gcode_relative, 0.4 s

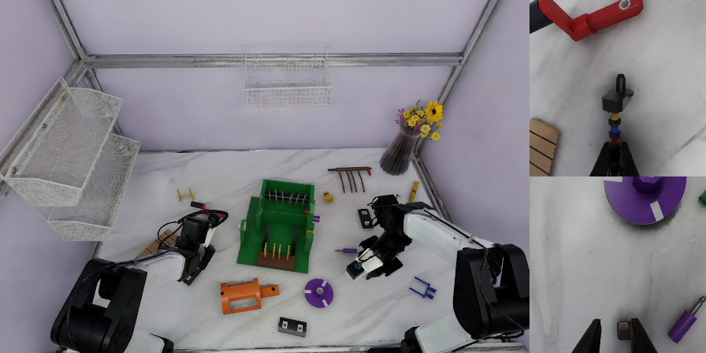R 217 -232 58, -14 26 -96, 87 50 0, 25. L 323 250 21, 58 7 -81, -39 -85 -36, 9. Camera -116 60 878, 64 -2 -77, -2 -100 0

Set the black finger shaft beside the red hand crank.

T1 G91 G1 X0.0 Y0.0 Z0.0 A0.0 B0.0 C0.0 S25.2
T2 G91 G1 X-0.4 Y-0.6 Z-4.4 A0.0 B0.0 C0.0 S0.0
